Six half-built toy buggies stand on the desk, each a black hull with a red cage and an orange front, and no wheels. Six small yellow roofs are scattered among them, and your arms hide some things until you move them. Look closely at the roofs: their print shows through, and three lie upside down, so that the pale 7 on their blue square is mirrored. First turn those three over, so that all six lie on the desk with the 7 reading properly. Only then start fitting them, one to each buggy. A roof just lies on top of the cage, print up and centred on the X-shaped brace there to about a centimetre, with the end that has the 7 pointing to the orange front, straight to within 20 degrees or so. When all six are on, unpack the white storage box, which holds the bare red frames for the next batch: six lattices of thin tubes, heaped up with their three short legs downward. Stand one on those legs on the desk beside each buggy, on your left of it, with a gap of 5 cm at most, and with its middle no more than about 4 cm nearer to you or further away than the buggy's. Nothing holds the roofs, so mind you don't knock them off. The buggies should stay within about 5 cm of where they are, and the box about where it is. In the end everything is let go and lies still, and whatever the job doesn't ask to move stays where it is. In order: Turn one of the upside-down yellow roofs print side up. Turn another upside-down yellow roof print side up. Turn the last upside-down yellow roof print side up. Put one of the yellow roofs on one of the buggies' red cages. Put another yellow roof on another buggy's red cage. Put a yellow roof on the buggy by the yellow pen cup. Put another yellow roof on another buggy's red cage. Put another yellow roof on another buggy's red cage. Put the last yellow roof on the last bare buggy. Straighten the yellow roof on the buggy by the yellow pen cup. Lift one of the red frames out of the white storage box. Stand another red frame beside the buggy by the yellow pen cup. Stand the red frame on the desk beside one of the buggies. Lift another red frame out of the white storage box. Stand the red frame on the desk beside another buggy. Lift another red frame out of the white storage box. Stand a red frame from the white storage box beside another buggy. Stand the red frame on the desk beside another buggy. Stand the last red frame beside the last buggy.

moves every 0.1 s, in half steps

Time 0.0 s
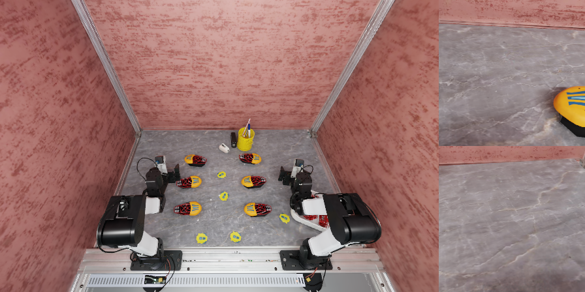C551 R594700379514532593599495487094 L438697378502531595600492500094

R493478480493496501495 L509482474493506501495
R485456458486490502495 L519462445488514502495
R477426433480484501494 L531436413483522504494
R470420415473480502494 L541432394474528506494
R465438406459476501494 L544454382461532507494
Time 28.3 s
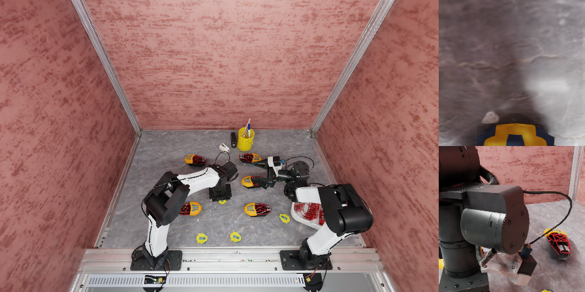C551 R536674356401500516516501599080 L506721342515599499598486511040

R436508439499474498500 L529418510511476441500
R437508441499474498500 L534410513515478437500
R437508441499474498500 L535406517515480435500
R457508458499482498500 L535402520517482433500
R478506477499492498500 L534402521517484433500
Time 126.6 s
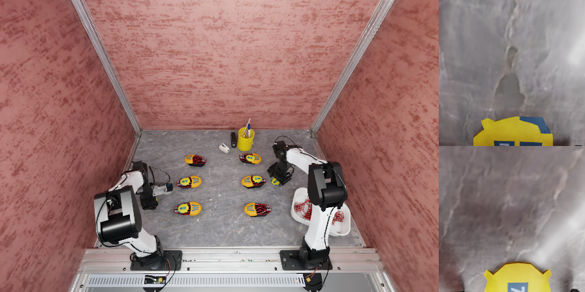C551 R578721370501600497561496421064 L421721336499600499540499408068

R500518497 L501520502
R500516497 L501516504
R500518497 L501516504
R500518497500502500495 L501516502499500498495
R502518496500502500495 L501516502499500498495
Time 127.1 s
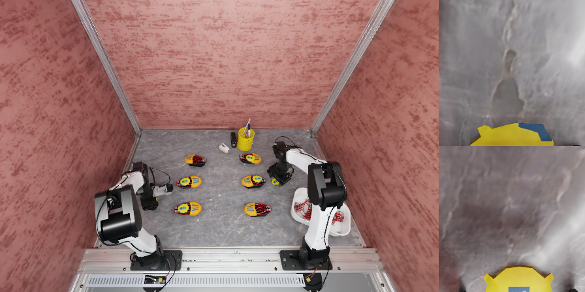C551 R577721370501600497561497421061 L421722336499600499540499408065

R503518495499502498494 L503516500499500498494
R505516493499500498494 L503516500499500498494
R505516493497500497494 L503516497499500498494
R505516493497500497494 L503516497497500497494
R504516492497500497494 L505514496497500497494
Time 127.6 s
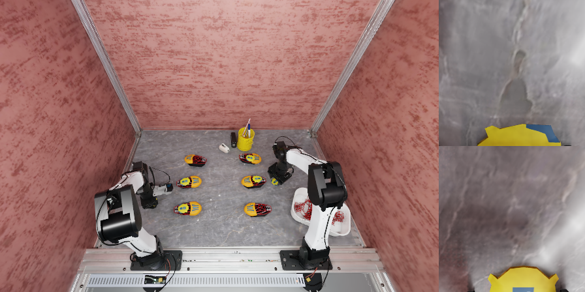C551 R577721371500600498561498421050 L420722337499600500540501409055

R505516490497500497494 L505514493496500498494
R505516490496500498494 L505514493496500498494
R505516490496500498494 L505514493496500498494
R505516490496500498494 L504514492496500498494
R504516492496500498495 L505516490496500498495
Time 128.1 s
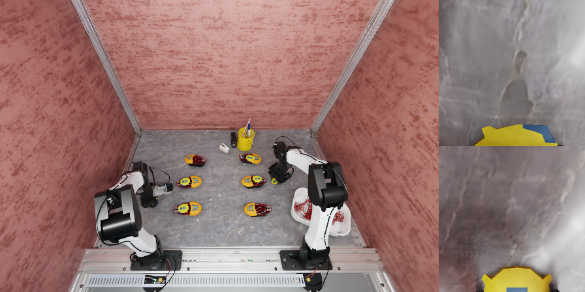C551 R577721371500600498561498421041 L420722337499600500541501409047

R504516492 L505516490
R504516492 L504514492
R504516492 L504514492
R502496490496500498495 L504506492496500498507
R502474490496500498507 L504496492
R500464487496484498500 L507478496496498498500
R497452484497468497500 L510462502499496498500
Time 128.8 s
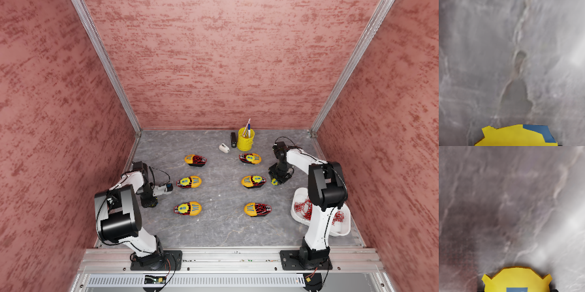C551 R578721369501600496562496422040 L421722336499600499541500409047

R494444487500454497500 L521444516499486498500
R491434489504444499500 L528428534503478500500
R487426490507440499500 L540422547506472500500
R484424490508438501500 L544426546504468499500
R483426489508436501500 L550434544502464499500
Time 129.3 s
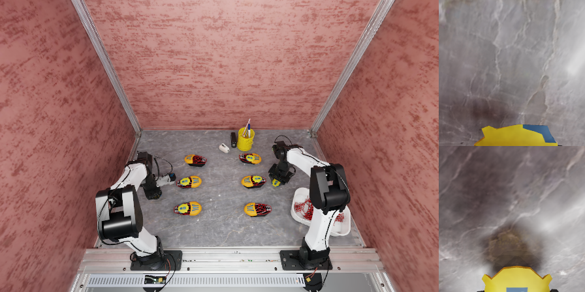C551 R576716366502600494582495443040 L426712344499600502552502414047

R484432487508436501500 L550440544502462499500
R483434483507436499500 L554450546499460498500
R483436483507436499500 L553452547499460498500
R483438477506436500500 L553456550502460499500
R483440477506436500500 L552456553502460499500
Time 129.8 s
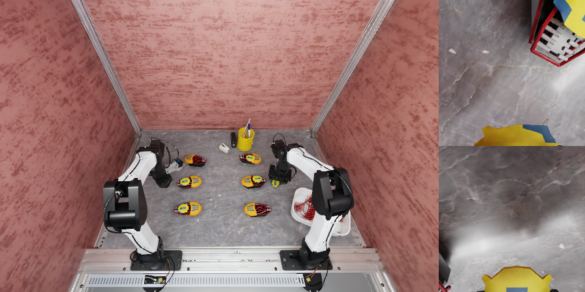C551 R573710362502600495597497475040 L437704355500600503568502426047

R484442475506436500500 L552460553502460499500
R481446471506436500500 L553462557503460497500
R481450469506436500500 L555466556503460497500
R483454465506438500500 L556468554503460497500
R483458462503438500500 L556470557503460497500
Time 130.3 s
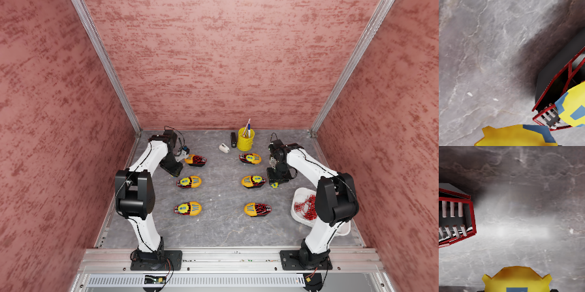C551 R569704358502600497599498510040 L447700368501600504582502443047

R483460462503438500500 L556472557503462497500
R481462461503436500500 L556474557503462497500
R481464461503436500500 L556476554503462497500
R479466460503436500500 L556476554503462497500
R482468460506438500500 L556478554503462497500
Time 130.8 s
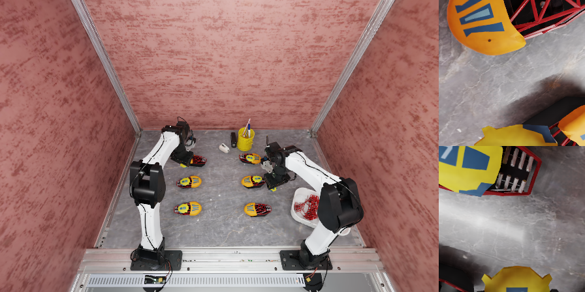C551 R565702353503600498591499541040 L457699379502600506591501459047

R482470460504438502500 L556480554503462497500
R482470460504438502500 L556484554502462496500
R479470463504438502500 L555486553500462497500
R479472460503438500500 L555486550500462497500
R481472459503438500500 L536488527499472498500
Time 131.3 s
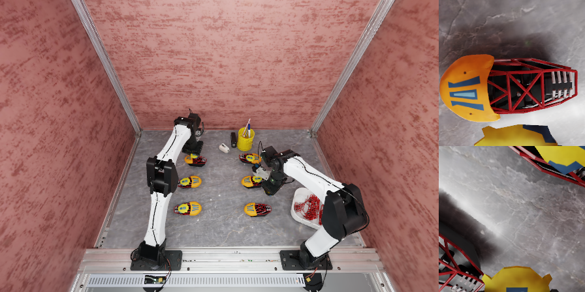C551 R561700346503600499571499570040 L469698394503599510598499479047

R482474460504438502500 L518488500496482501500
R484474459504438502500 L501488483494490502500
R482476460503438503500 L502482490
R482476460503438503500 L503484497
R481478459501438502500 L503484500
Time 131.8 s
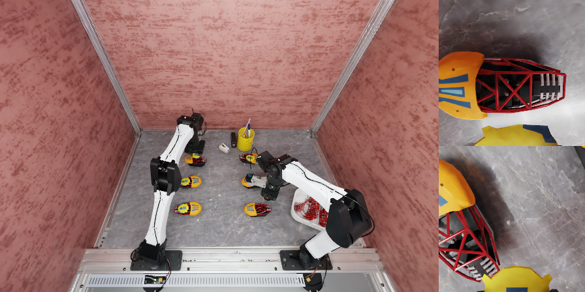C551 R556699339503600501539498592040 L471698394503600508599498486047

R488480468501454502500 L501490502
R488480471501458502500 L500494500
R491480474503462503500 L498496501
R491480471503462503500
R493478477503470503500
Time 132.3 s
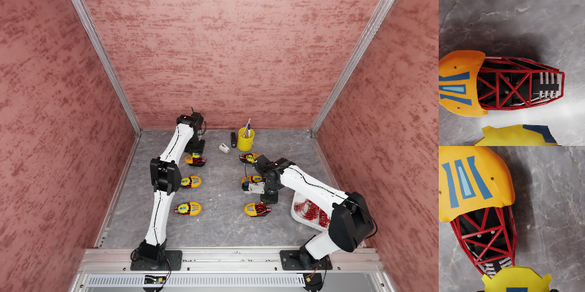C551 R554699335503600501519499598040 L471697394503600508599498487047

R493480480503472503500
R492480478501472502500
R492480475501468502500
R492480472503468503500
R496480477503474503500
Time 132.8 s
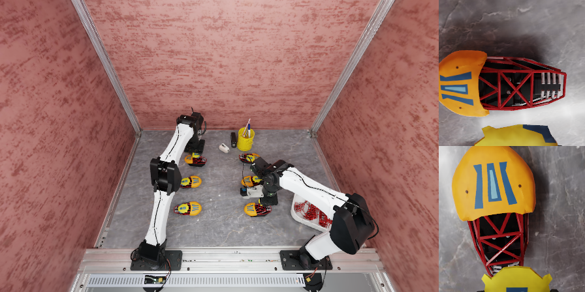C551 R552699332502600501502499600040 L471697394503600508599498487047

R499480483503482503500
R501482489503488503500
R502482490501492502500
R502482490501494502500
R501482492501494502500
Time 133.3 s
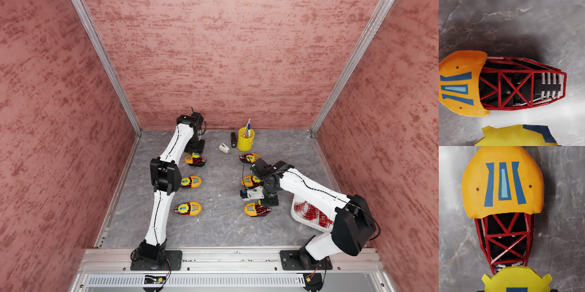C551 R552698331502600501498499600040 L471697394503600508599498487047

R501482492501494502500
R499486496
R499492498
R497496503
R495496504
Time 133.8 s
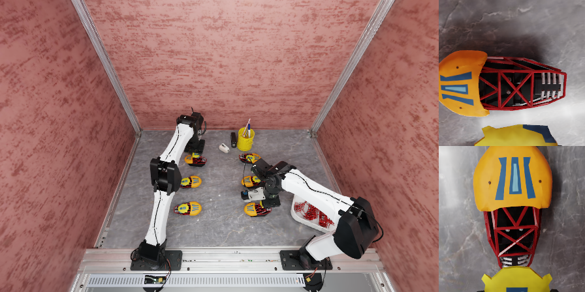C551 R552697330502600501496499600040 L471697394503600508599498487047

R495496504
R495498504
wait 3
R497520500501504502500 L503516510
R495536497 L507530518500496500500
R496546495500506500500 L508542522
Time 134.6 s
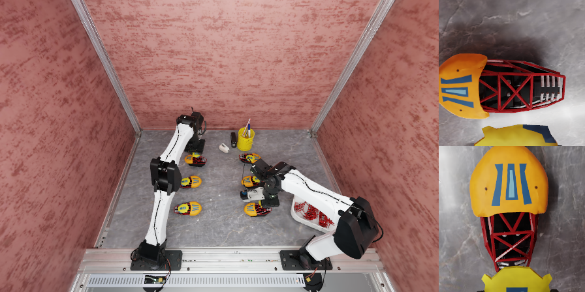C551 R551698330501600502495498600040 L471697395503600509599498487047

R498542494500506500500 L507546518496496501500
R497538500501506502500 L505546512493496501500
R498536501 L504538507494496502500
R500536500 L503534500493496501500
R500534500 L502534499493496501500
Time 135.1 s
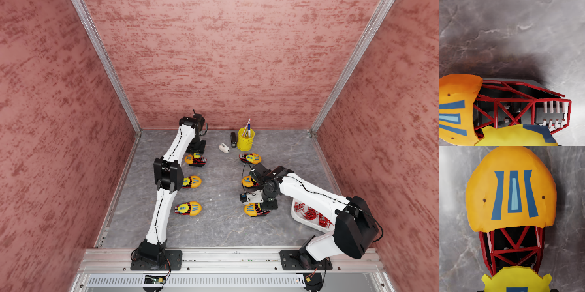C551 R551703330501600503496497600040 L472702398503600508599498488047

R500534500 L502536499491498502500
R500534497 L503540497491498502500
R502536496 L502540499491498502500
R502532496496504498500 L502532496491498502500
R502528496496504498500 L502526496493498501500
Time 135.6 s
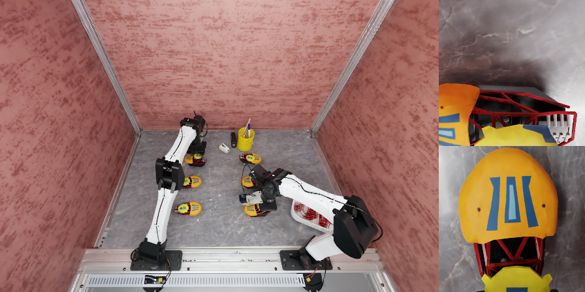C551 R551705330500600504497496600040 L472706399502600506599498488047

R502522496496504498500 L500522494494498502500
R503520495496504498500 L501518492494498502500
R505520493495504497500 L501518492494498502500
R505520493495504497500 L501518492493498501500
R505518493496504498500 L501518492493498501500
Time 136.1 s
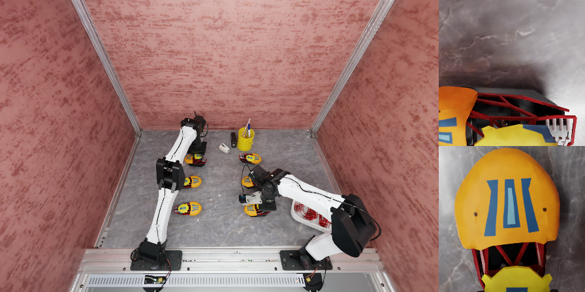C551 R551707330501600503498497600040 L473707399502600506599499489047

R503512495 L499516493494498502500
R500504497 L498512494
L499504496
hold
hold
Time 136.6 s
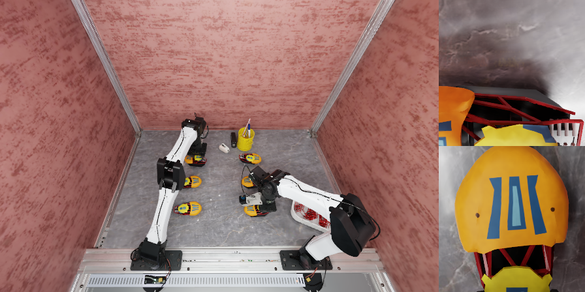C551 R551708329501600502499498600040 L472709398501600503599499490047

hold
R498498501500498500519 L500498500500500500517
R498498501500498500519 L500498500500500500517
R498498501500498500511 L500498500500500500511
hold
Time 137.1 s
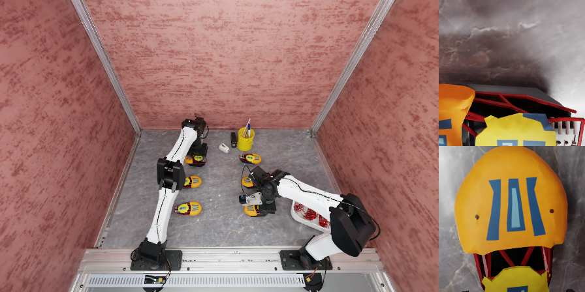C551 R551708329501600502499498600058 L472709397501600503599499490063

hold
L501498504
L501498504
hold
R500478503 L500494500502500499500
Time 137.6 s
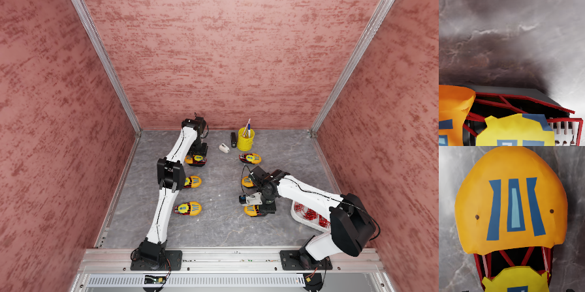C551 R551708329501600502499498600058 L472708398501600503599499490063

R499458508500500500500 L500488500504500499500
R498448525503516500500 L500476500506500498500
R500450540506534500500 L501462502509500498500
R503464550507546499500 L501440504512500495500
R507478557507556499500 L501424504515500496500
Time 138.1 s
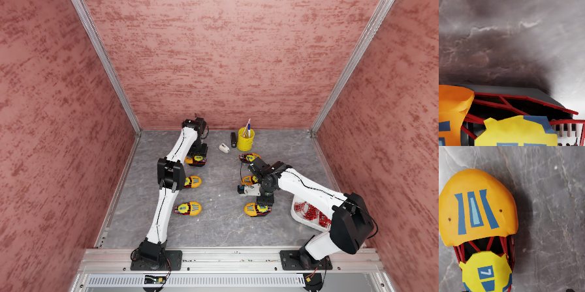C551 R548700335498600506508494600058 L472709397501600502599500490063

R509486563509558498500 L501408504519500494500
R507490567512560498500 L500406500519500494500
R505490571514562501500 L500402497520500493500
R504490576515562503500 L500390500528500492500
R502490582517562504500 L500404500525500492500
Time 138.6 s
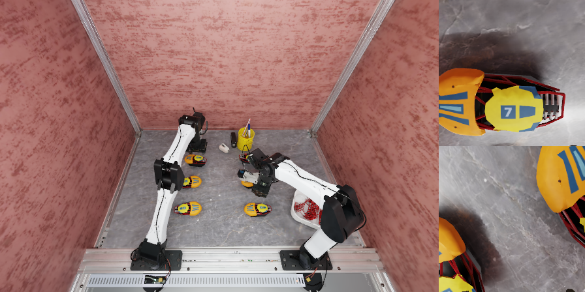C551 R548698348500599511543490590058 L472698397503599510599498489063

R500488587518562506500 L501426502520500493500
R499488585519562507505 L503452510516500494500
R499488585519562507505 L502472509510500497500
R499488585519562507505 L501476504507500496500
R500488587519562507500 L501476504507500496500
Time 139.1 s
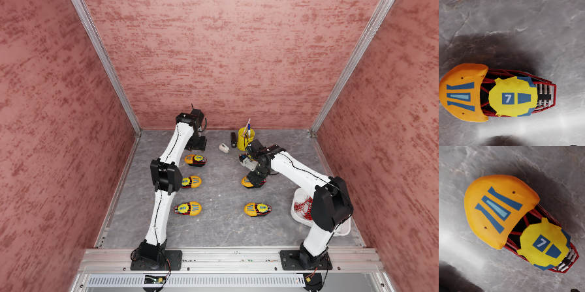C551 R546697362501598518571487569064 L472693397504599514599498489063

R501490588521564509500 L501478504507500496500
R503488587521564509500 L501478504507500496500
R504488588520564512500 L501480502506500498500
R504488588520562512500 L501484502
R504488588522562513505 L500494500
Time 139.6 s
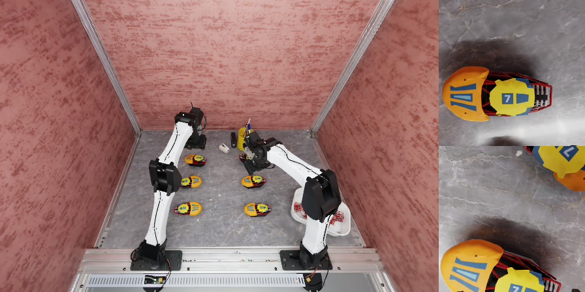C551 R544696375502597526591488540066 L472690398505598518599497489063

R504488588522562513505
R504490567518548509500
R506488563516544507500
R508488559516542507500
R509488560516542507500
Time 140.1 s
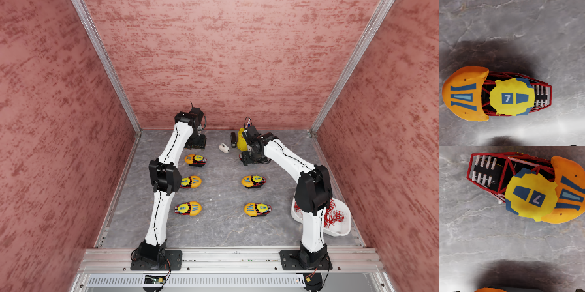C551 R542695385503595531598492516069 L472690398505598518599497489063

R514494548514532504500
R515494542513530502500
R514494541513526502500
R511492543513526502500
R512492542513524502500
